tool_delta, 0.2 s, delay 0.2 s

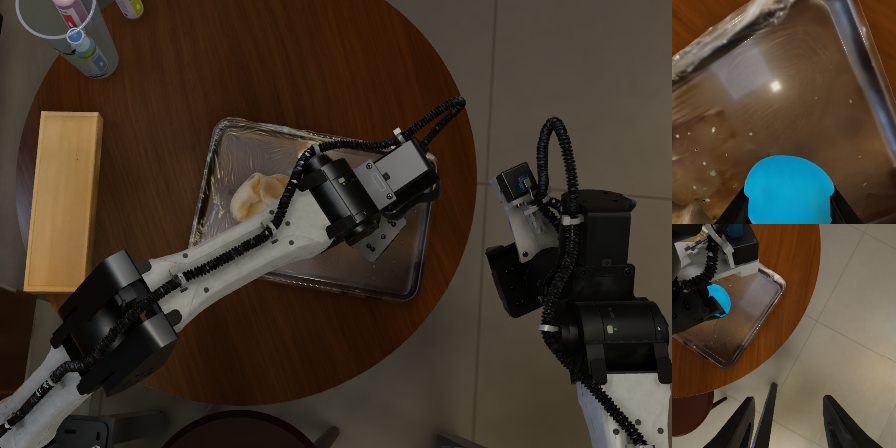R 196 912 150, -19 87 45, 91 0 41, 48. L 35 1056 209, 12 98 13, 76 -1 -65, 44. Camera 1091, 0 98 19, 100 0 0

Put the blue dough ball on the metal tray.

R500500500500500500501 L502502507501501498512
